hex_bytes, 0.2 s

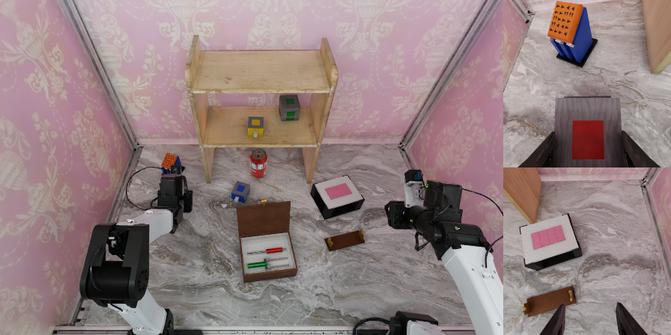R 399 684 416, 0 71 71, 100 1 -1, 49. L -260 807 542, -20 67 72, 98 19 10, 61. Camera 883, 0 77 64, 100 1 0

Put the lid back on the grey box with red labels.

8008008008008008007978107CC8407B87A97CF687
